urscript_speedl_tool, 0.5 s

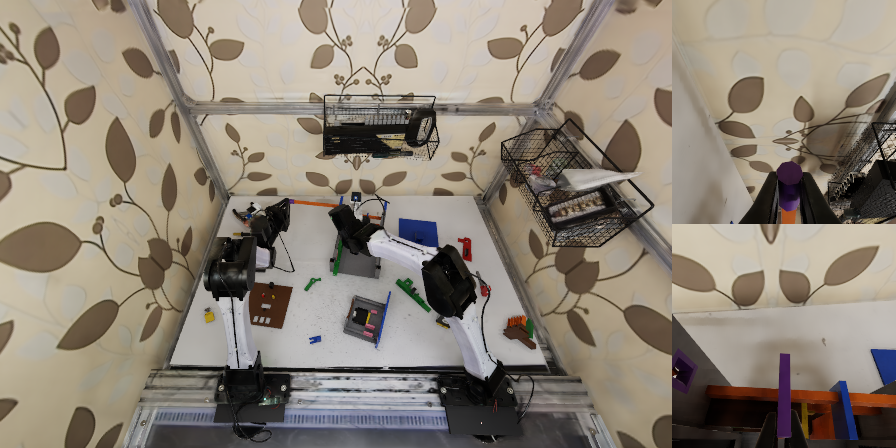R 64 748 631, 13 50 86, 99 -2 -14, 4. L -184 729 690, 31 -3 95, -1 -100 -2, 16. Camera 889, -1 78 63, 100 1 0

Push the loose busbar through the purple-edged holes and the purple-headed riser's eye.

speedl(in_tool([0.000, 0.000, 0.000, 0.00, 0.00, 0.00]), a=5) # right
rq_move(255) # right
speedl(in_tool([-0.001, 0.005, 0.002, -0.01, -0.05, 0.02]), a=5) # left
rq_move(255) # left
